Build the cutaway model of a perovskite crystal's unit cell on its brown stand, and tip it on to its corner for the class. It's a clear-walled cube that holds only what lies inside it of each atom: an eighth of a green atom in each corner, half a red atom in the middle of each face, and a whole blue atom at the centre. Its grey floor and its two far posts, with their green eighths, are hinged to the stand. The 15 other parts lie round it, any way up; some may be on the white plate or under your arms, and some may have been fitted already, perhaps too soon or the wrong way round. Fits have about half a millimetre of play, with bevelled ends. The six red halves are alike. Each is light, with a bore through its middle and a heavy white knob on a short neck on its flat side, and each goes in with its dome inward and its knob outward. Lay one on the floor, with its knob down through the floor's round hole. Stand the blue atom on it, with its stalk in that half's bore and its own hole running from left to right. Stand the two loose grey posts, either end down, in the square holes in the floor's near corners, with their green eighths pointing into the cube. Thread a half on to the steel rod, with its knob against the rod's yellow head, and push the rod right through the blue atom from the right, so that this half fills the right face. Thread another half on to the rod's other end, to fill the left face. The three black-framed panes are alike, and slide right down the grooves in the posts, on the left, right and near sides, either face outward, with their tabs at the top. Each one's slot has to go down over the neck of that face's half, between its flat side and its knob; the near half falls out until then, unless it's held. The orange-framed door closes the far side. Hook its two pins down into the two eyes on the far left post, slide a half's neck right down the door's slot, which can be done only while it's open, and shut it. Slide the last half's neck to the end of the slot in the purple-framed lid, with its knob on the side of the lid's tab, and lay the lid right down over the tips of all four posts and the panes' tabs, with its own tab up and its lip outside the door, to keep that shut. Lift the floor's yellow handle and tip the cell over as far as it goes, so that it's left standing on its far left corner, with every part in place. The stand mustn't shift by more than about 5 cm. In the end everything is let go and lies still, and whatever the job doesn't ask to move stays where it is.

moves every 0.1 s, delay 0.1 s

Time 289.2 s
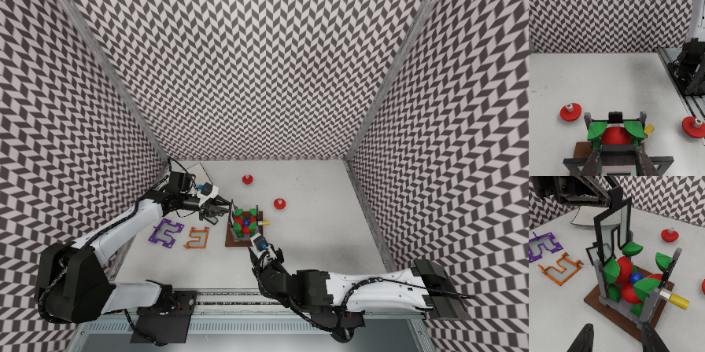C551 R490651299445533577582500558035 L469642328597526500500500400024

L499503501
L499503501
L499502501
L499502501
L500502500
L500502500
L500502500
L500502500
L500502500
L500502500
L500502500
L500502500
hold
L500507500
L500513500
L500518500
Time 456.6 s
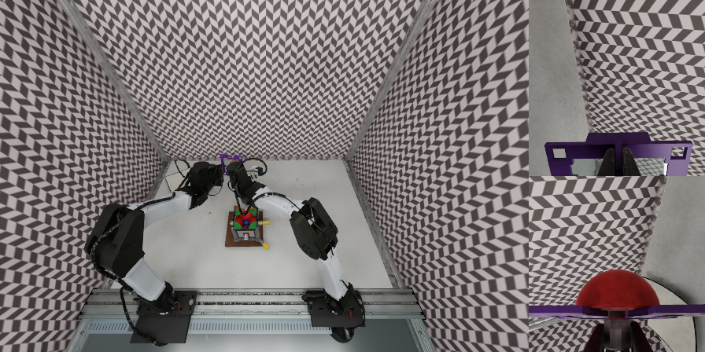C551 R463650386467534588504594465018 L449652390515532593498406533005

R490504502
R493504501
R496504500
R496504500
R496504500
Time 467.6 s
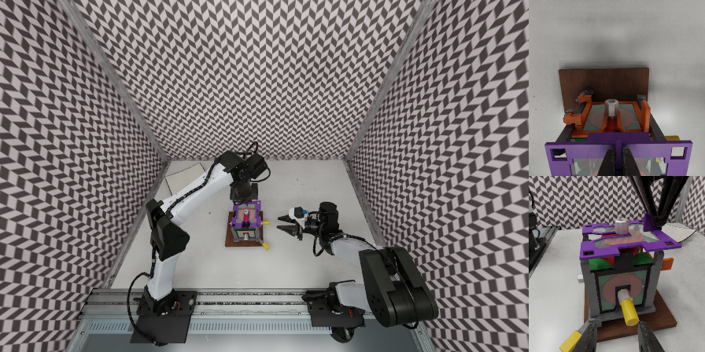C551 R513664323402513517518500598030 L482656343500598518600499501005

L496500496
L499499499
hold
L501499502
L502499502
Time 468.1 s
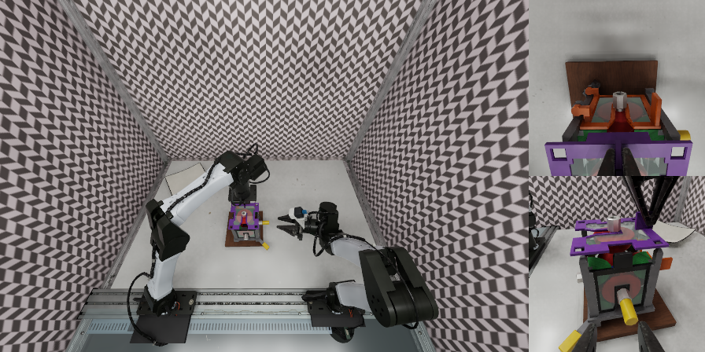C551 R513664324402513518518500598030 L481656342498599516600502501005

L501499502
L501499502
hold
hold
hold
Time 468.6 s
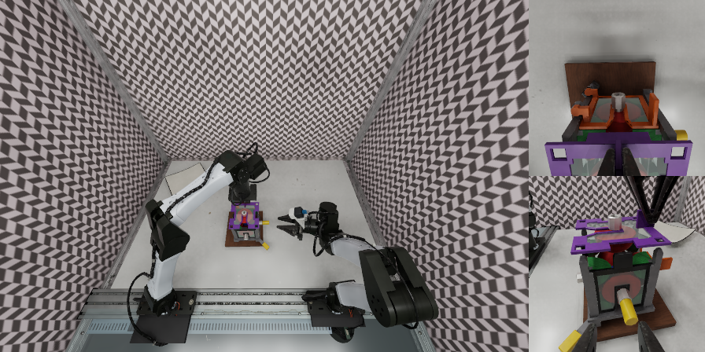C551 R513664324402513518518500598030 L481656342499599517600501501005

hold
L500503501
L500504501500500499496
L500506501
L501508501
L501507500
L501506500
L501504500
hold
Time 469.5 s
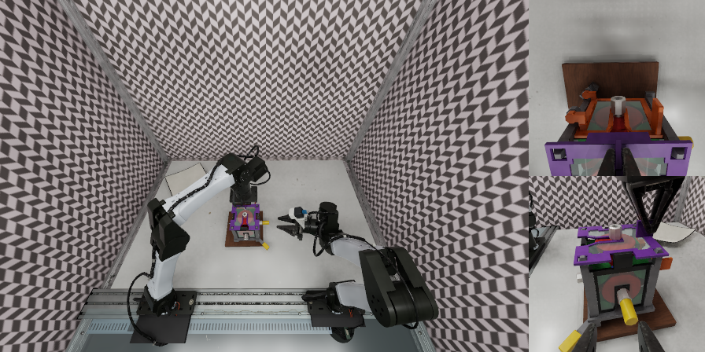C551 R513664324402513518518500598030 L481660342498599516600502501005

L500496500502500497496
L500495500502500497496
L500495500502500497496
L501491499502500497496
L501490499502500497496
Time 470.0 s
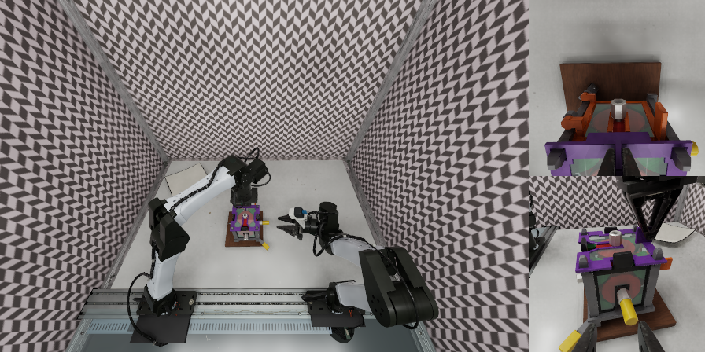C551 R513664324402513518518500598030 L481662342498599516600502501005

L501492499
L501496500
hold
L500502499
L500502499
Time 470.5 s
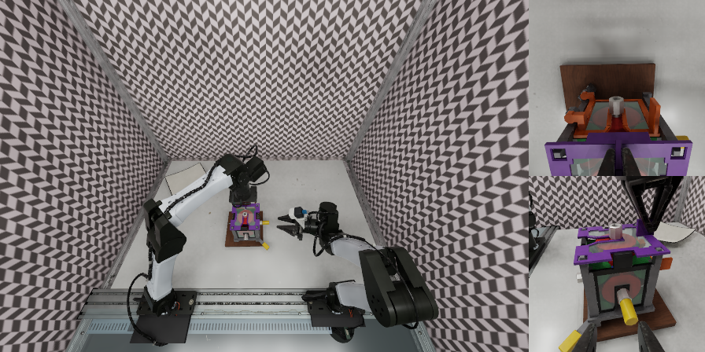C551 R513664324402513518518500598030 L481659342500598518600500501005

L500502499
L500502500
L500502500
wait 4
L500505500
L499508500
L499508500
L500508501
L500506501
L500505501
L500505501
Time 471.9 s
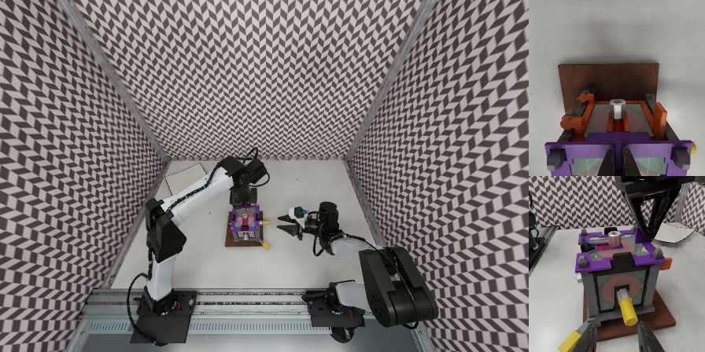C551 R513664324402513518518500598030 L481663342499599516600501501005

L499505501
L499503501
L500502501
L500502501
L499502501
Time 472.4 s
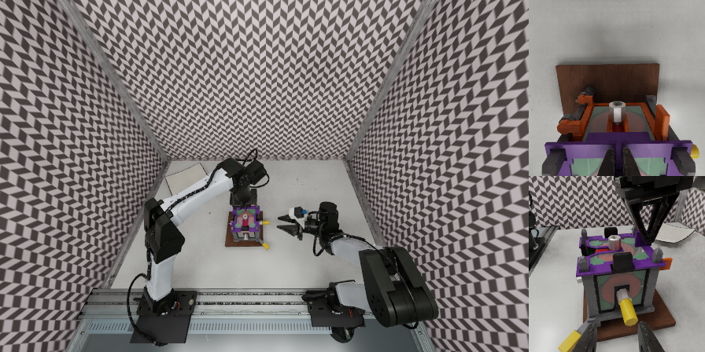C551 R513664324402513518518500598030 L481663342500599517600500501005

L499502501
L499502501
L500502501
L500502501
L500502501
L500502501
L500502501
L500502501
L500502501
hold
L500502501500500500514
L500502501500500500513
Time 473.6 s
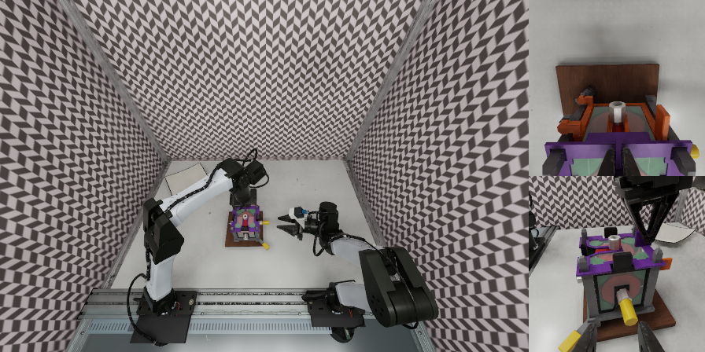C551 R513664324402513518518500598030 L481663342500599517600499501006

L500501501500500500510
L499498500
L499498499
L499498499
L499498500
L499498499
L499498500
L499498499
L499498499
L499498500
L500498500
L500498499
hold
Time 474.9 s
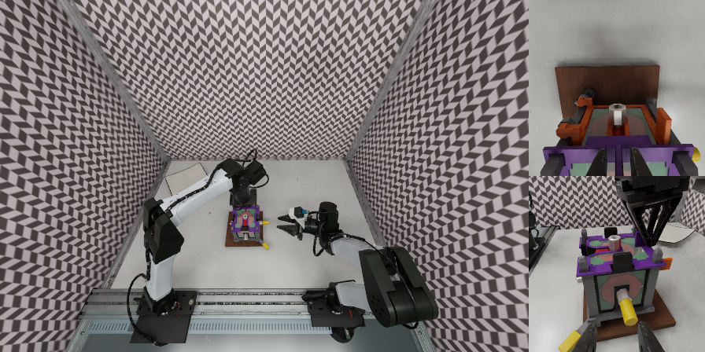C551 R513664324402513518518500598030 L481664343501598517600499501017

hold
hold
R500500500500500500508 L501492497
R500500500500500500508 L502485496
R500500500500500500505 L502478495
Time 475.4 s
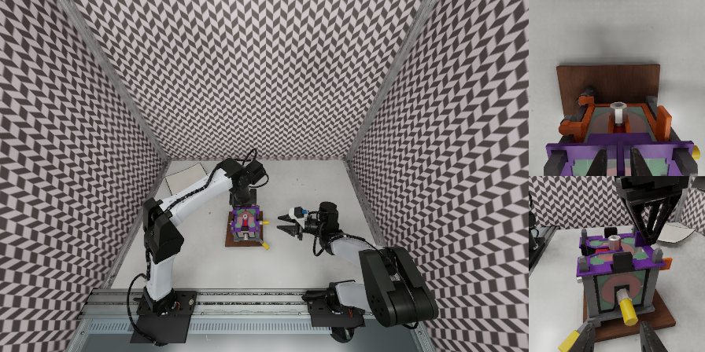C551 R513664324402513518518500598037 L481661342501598518600499501017

L500478494
R495495498496502498500 L491483499499500501500
R491490496491505496500 L483487505500501501500
R488485493488509494500 L473489512501502500500
R488484490486512492500 L467483517504503498500
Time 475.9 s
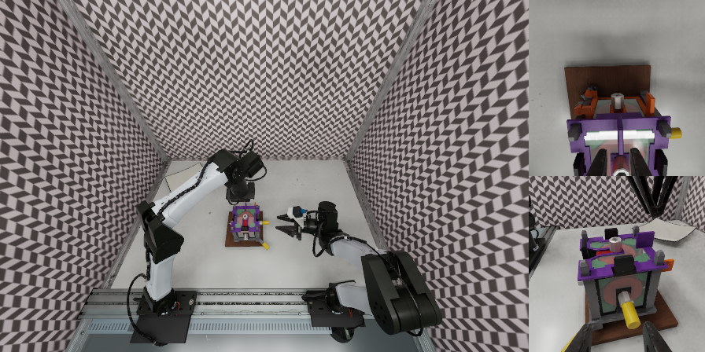C551 R510661322403516519519502598037 L478653344503598520600497501017

R491490491484514491500 L467478518506503496500
R495499491483517490500 L468474516509504495500
R498505491483519489500 L470475518511505495500
R501507491484519489500 L472479518511506495500
R503507491487519490500 L470483519511505496500
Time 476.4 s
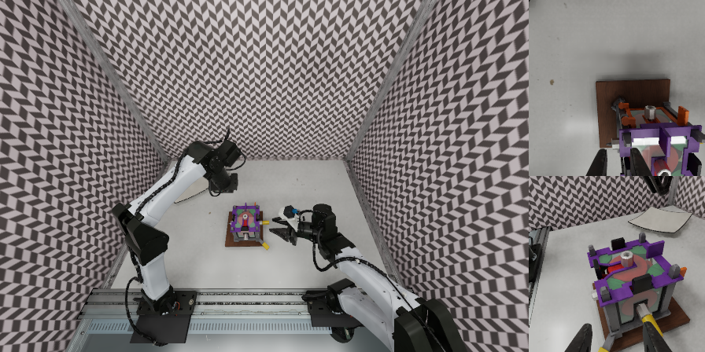C551 R505656316408528528532510594037 L462645350506596527600494500017

R505507493490518490500 L468485519512505496500
R505507492493517491500 L469486517512504496500
R507508495495517492500 L467486516513504497500
R507509497497518493500 L466487516514504498500
R508510500498518493500 L467489515514504498500
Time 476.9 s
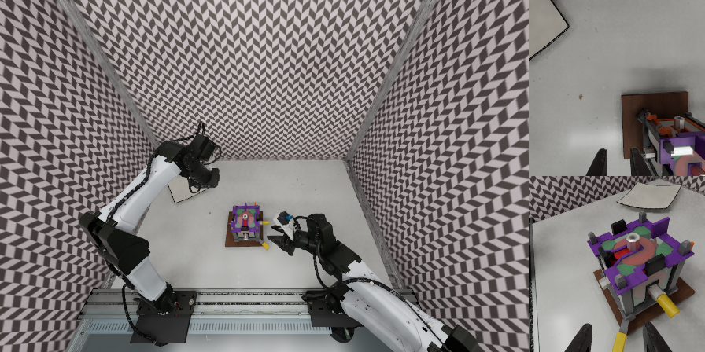C551 R504657310417540539547512588037 L446642354507593535600493498017

R507516500499517494500 L465490512514503499500
R507522501500517494500 L464491510515503500500
R506525501500516495500 L464491508515502501500
R505528502501516495500 L464491506515502501500
R503528504503516496500 L464491506515501502500
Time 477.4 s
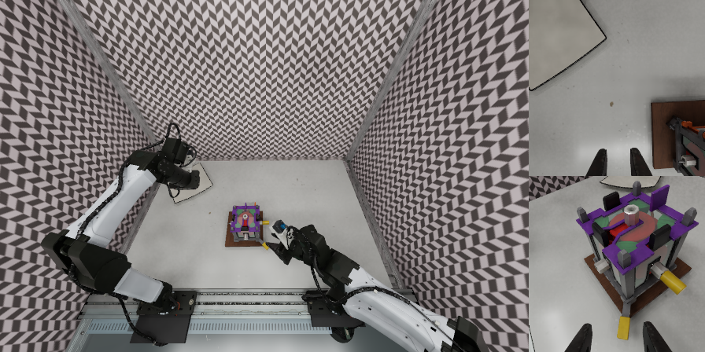C551 R504666306426549547557509582037 L428641353504590544600495499017

R502530505503515497500 L465493504514501502500
R504528505503513498500 L472493504513502502500
R506522506504511499500 L480492505511502502500
R506514505504509500500 L488492507510502501500
R503507505505508502500 L491493507509502501500
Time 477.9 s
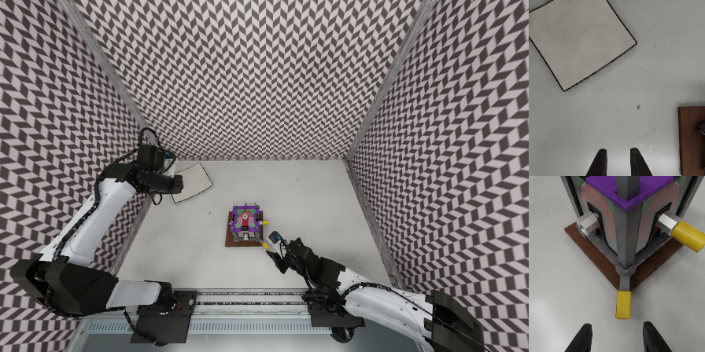C551 R505680304436557551564503577037 L416641350501586550600499501017

R502506504504507502500 L492495506508501500500
R503507503503506502500 L494494506508501500500
R503505503503505502500 L495493507508501500500
R503504503503505502500 L496494508508501500500
R502504502502504502500 L496494508508501500500
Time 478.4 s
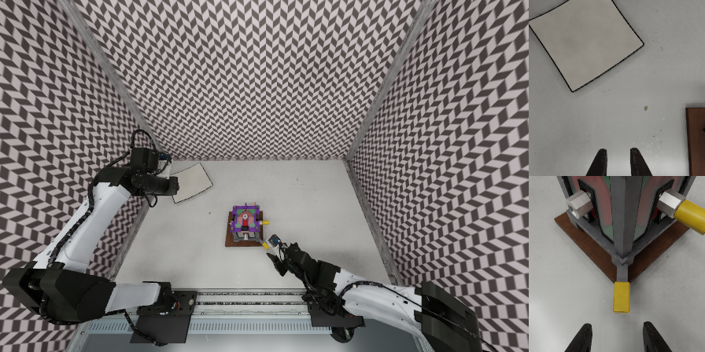C551 R506685303439558554567500575037 L412641349499585553600500501017

R502503503502504502500 L497495508507501500500
R502502503502504502500 L499494508507501500500
R503502502503504502500 L501493508507501499500
R503501502503504502500 L501494508507501499500
R503500503502504502500 L501494509506501499500
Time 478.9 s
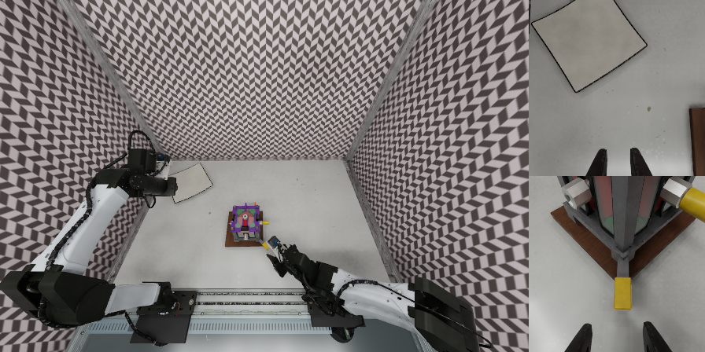C551 R506687303440559555567499574037 L411641349499585553600501501017

R502498504502503503500 L501494509506501499500
R502497504502503503500 L501494508505501499500
R502497504502503503500 L501496506504500500500
R502497503502503503500 L501497504
R502498503502503502500 L500499502
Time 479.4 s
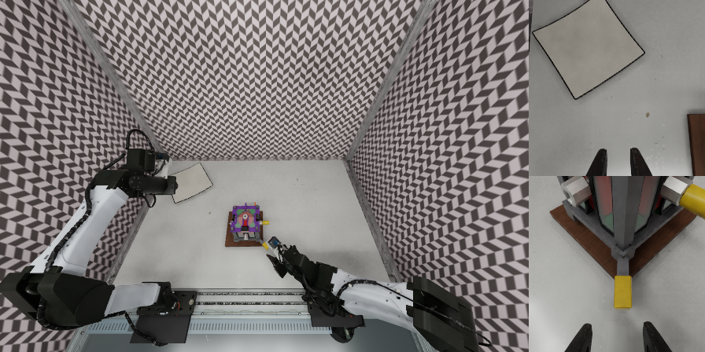C551 R506687303440558555568499574037 L411640351500582557600500500017

R502497503502502502500
R500497502
R500498501
hold
hold
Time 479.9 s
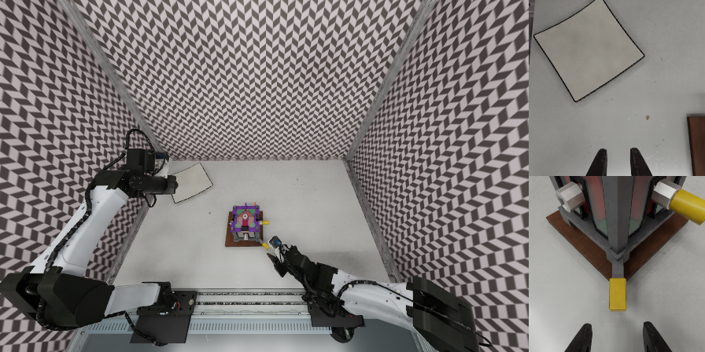C551 R506686304440556558569499572037 L411640352500581558600500500017

hold
hold
R495499504501500501500
R489497509502500503500
R487502511
R487503512501500502500
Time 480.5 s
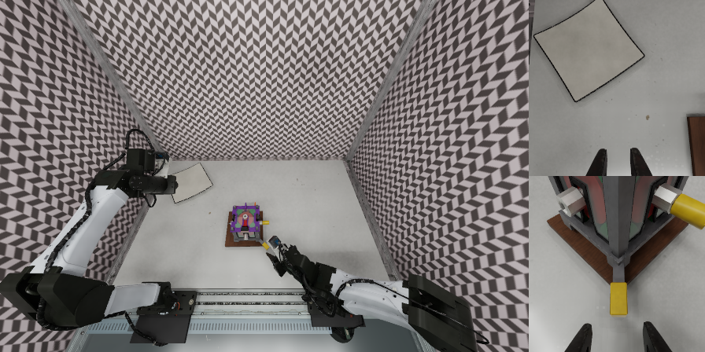C551 R505688305441556558570499572037 L411640352500581558600500500017

R487500511
R485496510502498504500
R485495509502497504500
R485495508502497503500
R485494507502497503500
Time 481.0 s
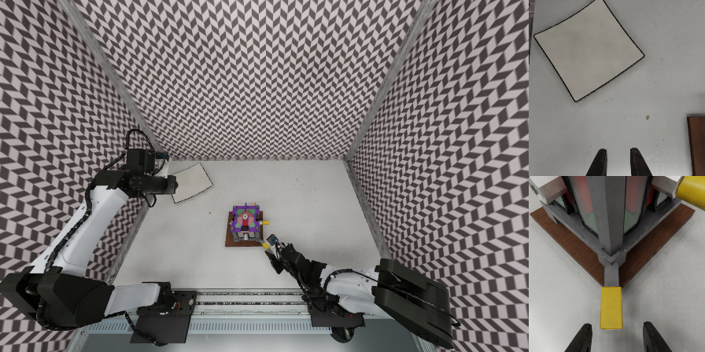C551 R504692308442557558571500571037 L411640352500581558600500500017

R486495507501498502500
R488498506
R490499506500498500500
R491498504
R491496504
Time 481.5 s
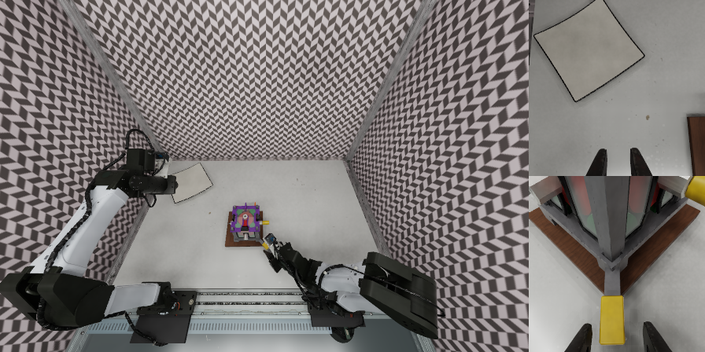C551 R502693309442557558571500571037 L411640352500581558600500500017

R492496503
R493497502
R493497502
R493496502
R494497502
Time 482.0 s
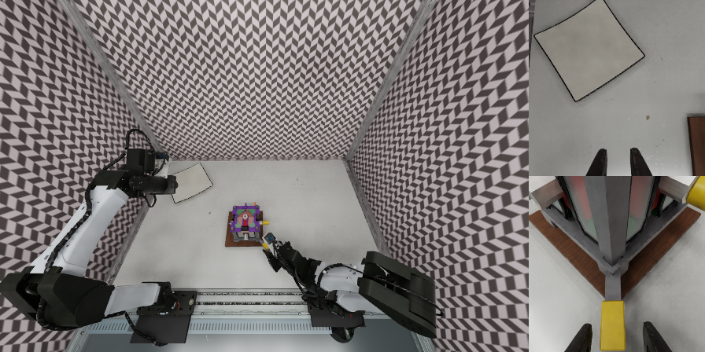C551 R501692309441557558570500571037 L411640352500581558600500500017

R496498501
hold
hold
hold
hold
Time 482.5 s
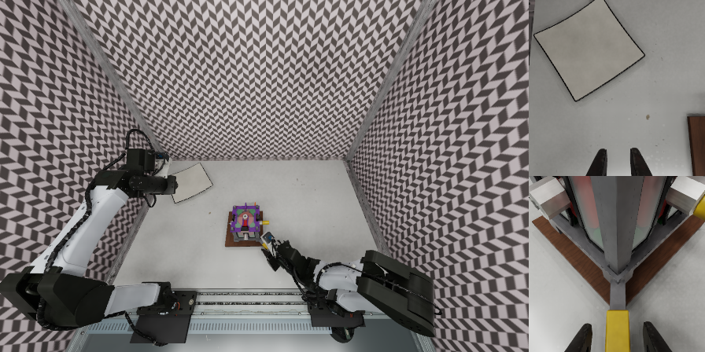C551 R500692310441557557569500572037 L411640351500582558600500500017

R500500500500500500472
R500500500500500500472
R500500500500500500484
R500500500500500500494
R500500500500500500494
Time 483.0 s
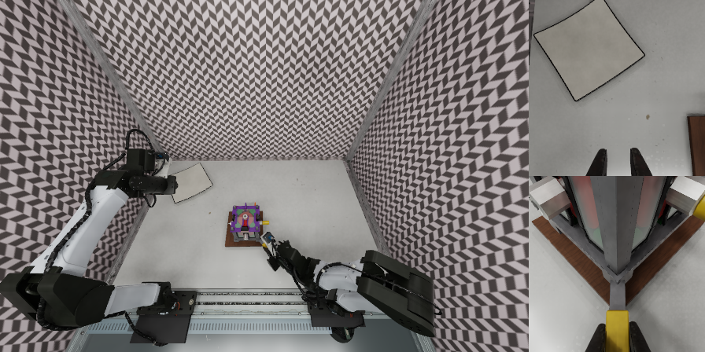C551 R500692310441556557569500572016 L411640351500582558600500500017

R500500500500500500494
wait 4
R500494500498500498490
R500487501496500496490
R499481501494500494504
R499477502493500493500
R498476502493500493490
R497474503494500494490
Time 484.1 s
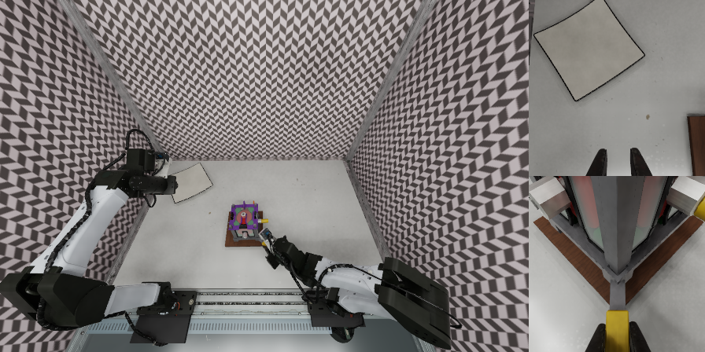C551 R500688310445564553569499572016 L411640351500582558600500500017

R496474504494500494504
R495473505494500495500
R494472506495500495490
R494471507495500495490
R492470508496500496504
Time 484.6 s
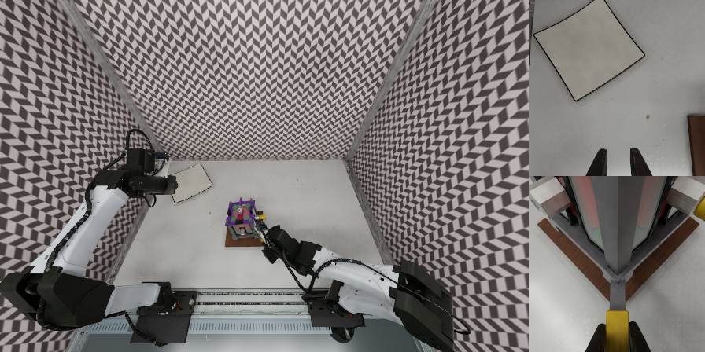C551 R499680311454576545569499572016 L411640351500582558600500500017

R491470509496500496500
R490469510496500497490
R489468511497500497490
R488468512497500497504
R487468513498500498500
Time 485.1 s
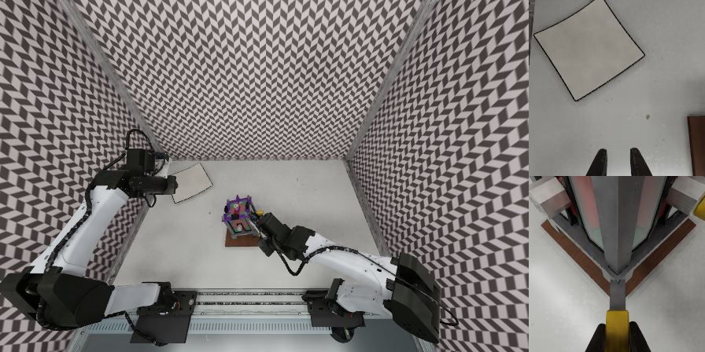C551 R497673313463585536569499572016 L411640351500582558600500500017

R486467514498500498490
R485467516499500499490
R483467517499500499504
R482467518499500499500
R481467519500500500500
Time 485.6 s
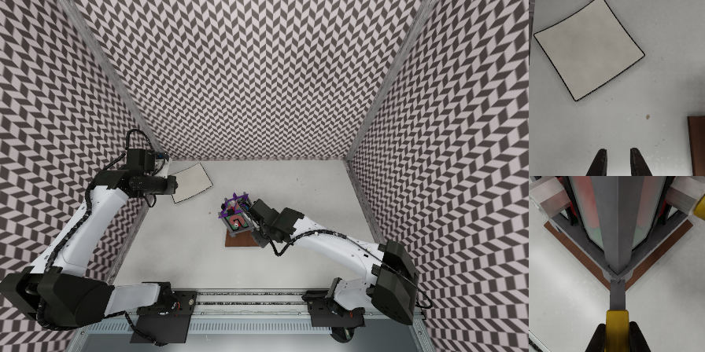C551 R494667315473592527569499572016 L411640351500582558600500500017

R480468520500500500490
R479471520500500500490
R479472521500500500504
R478473522500500500500
R477473523500500501500
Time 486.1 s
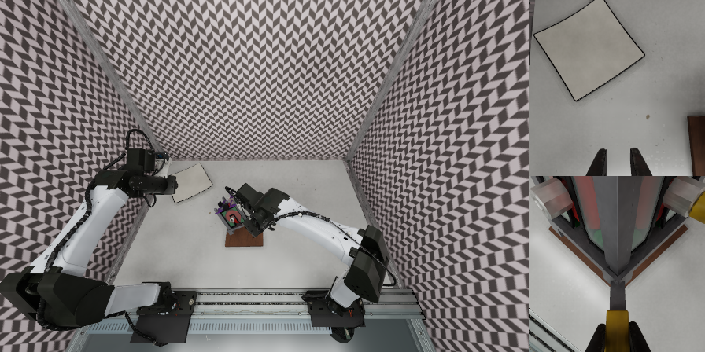C551 R489660320481596519569499572016 L411640351500582558600500500017

R482481518501500502490
R490490510
R495495505502500502504
R496496505502500502500
R495496505502500503490
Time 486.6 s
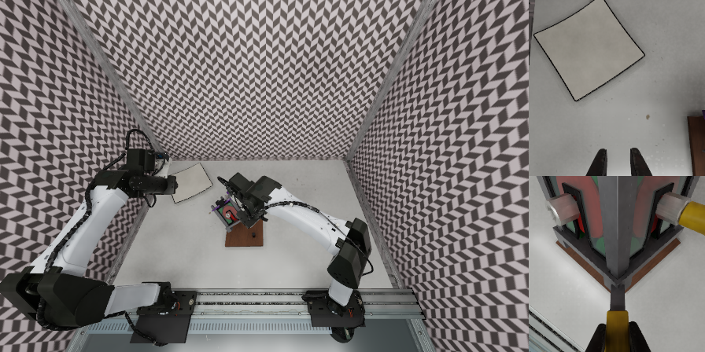C551 R486656323482597518569499572016 L411640351500582558600500500017

R495495505502500503490
R496496505502500502504
R496496505502500502500
R496496504502500502490
R496496504502500502490
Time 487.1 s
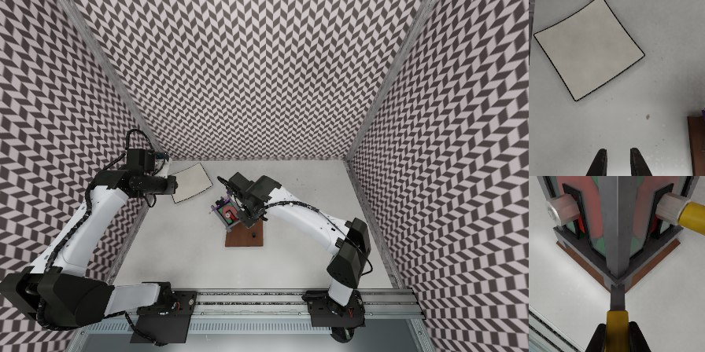C551 R486656323482597518569499572016 L411640351500582558600500500017

R497497504502500502504
R497497503502500502500
R497497503502500502490
R497497503
R497497503502500502504
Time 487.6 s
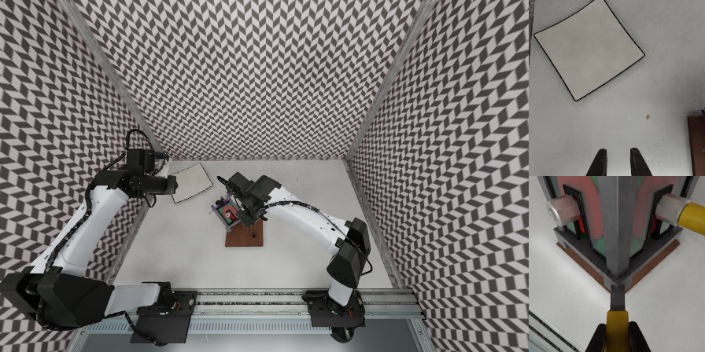C551 R486656324481597518569499572016 L411640351500582558600500500017

R497497503
R497498503502500502490
R498498503
R498498502502500502504
R498498502
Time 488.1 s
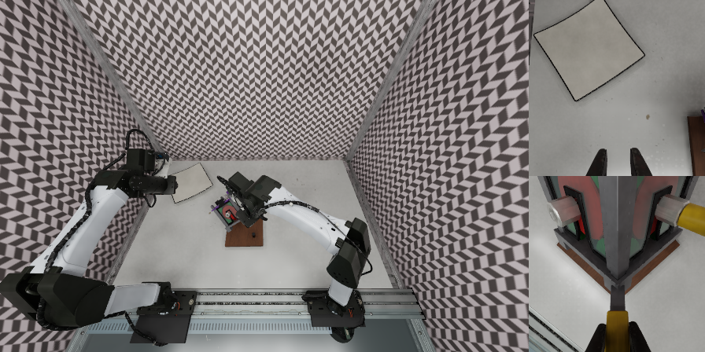C551 R485656324481596519569500572016 L411640351500582558600500500017

R498498502501500501490
hold
R502502498499500499504
R502502498
R502502498
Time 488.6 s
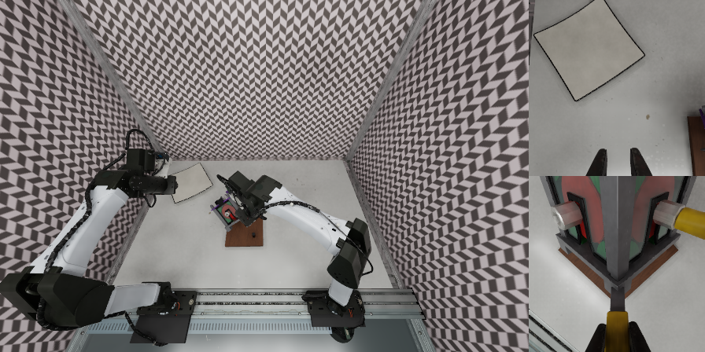C551 R484655325479596521569500572016 L411640351500582558600500500017

R502502498499500499490
R502502498
R502501498499500499504
R502502498499500499523
R502501499499500499522
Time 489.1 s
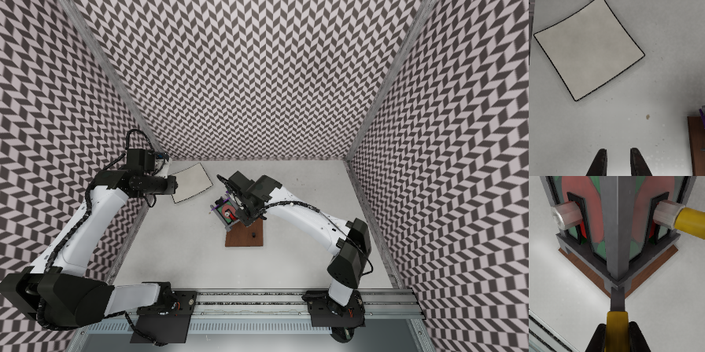C551 R484655325478595521569500572019 L411640351500582558600500500017

R506503495498500497515
R513508487494500493500
R515509485493500492500
R515509485493500492500
R514508486494500493500
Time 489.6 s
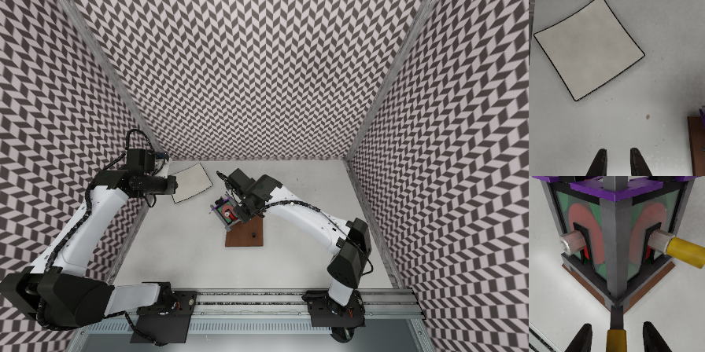C551 R482653328474593525569500572037 L411640351500582558600500500017

R512507488495500494500
R511500490496500495500
R509493490497500496500
R509478490
R508464490
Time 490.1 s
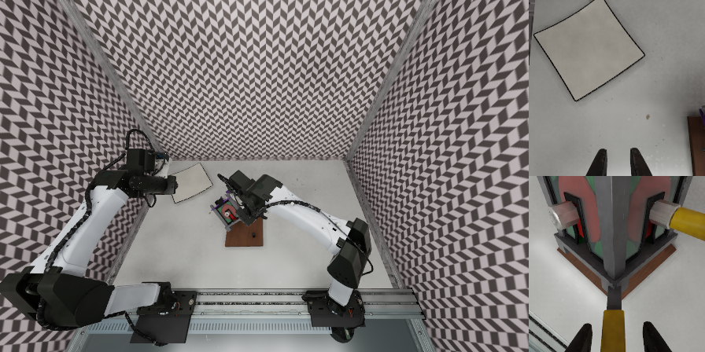C551 R485654325480596520569499572037 L411640351500582558600500500017

R506471492
R505485492
R505498493
R503500495
R500499497
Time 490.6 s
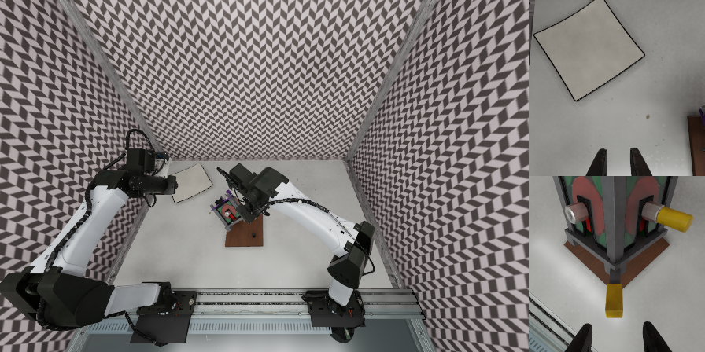C551 R487646323479596521569499572037 L411640351500582558600500500017

R499499498
R499498498
R499498500
R499498501
hold
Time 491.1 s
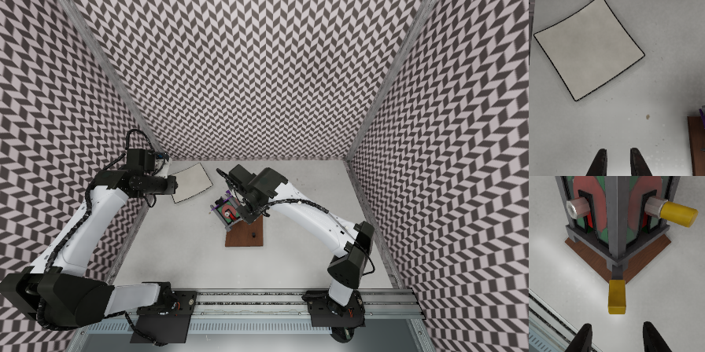C551 R487646323480596520569500572037 L411640351500582558600500500017

hold
hold
hold
R511501492500500500540 L500499500500500500540
R520501484500500500540 L500499500500500500540
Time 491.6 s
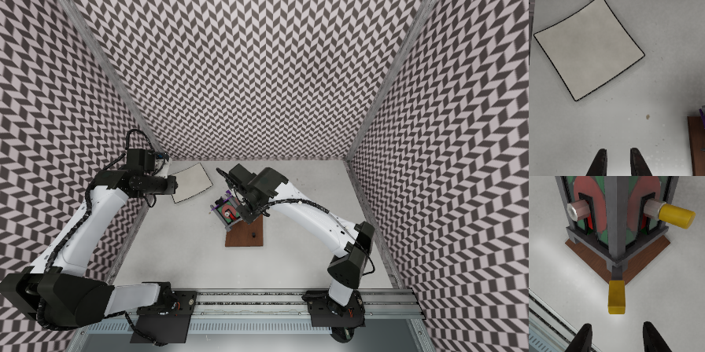C551 R487645323480596520569499572056 L411640351500582558600500500036

R526501480500500500536 L500499500500500500540
R518498486501500501516 L500499500500500500536
R512499490501500502509 L500499500500500500526
R510504492 L500499500500500500509
R511508491
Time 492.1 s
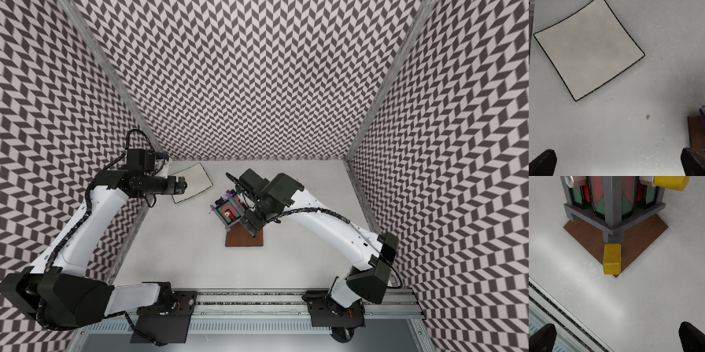C551 R495644317479596521569499572092 L411640351500582558600500500091

R510505491
R508503493
R506503494
R506504494
R506505494
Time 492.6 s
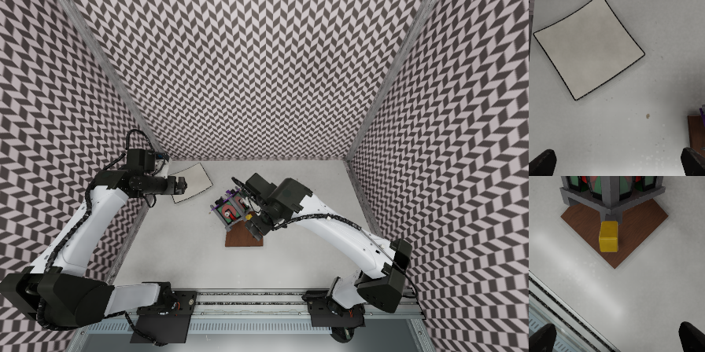C551 R499644313479596521569499572092 L411640351500582557600500500092

R506505494
R503504496
R501504498
R500505499
R500505499
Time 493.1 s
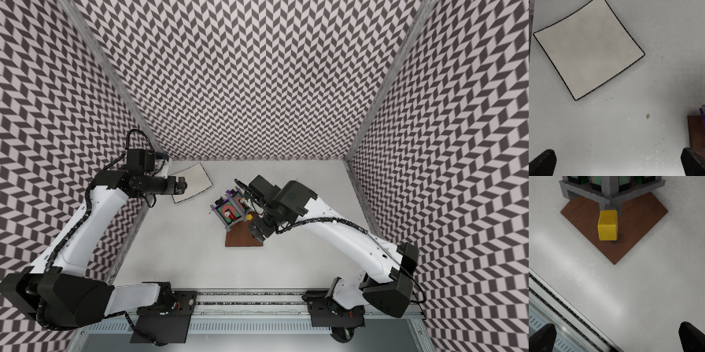C551 R500644312479596521569499572092 L411640351500582557600500500092

R500505499
R500505499
R500504499
R499502500
hold
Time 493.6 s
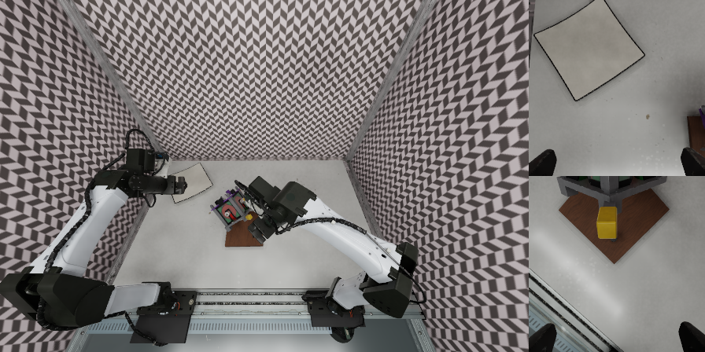C551 R501645312480596520569499572092 L411640351500582558600500500092

hold
hold
hold
hold
hold
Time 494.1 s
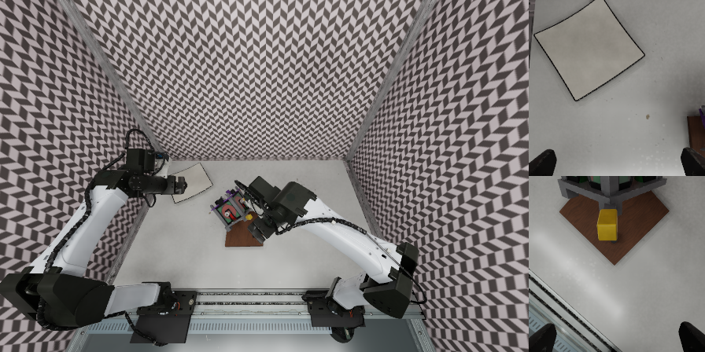C551 R500645312479596521569499572092 L411639351500582558600500500092

hold
hold
hold
hold
hold
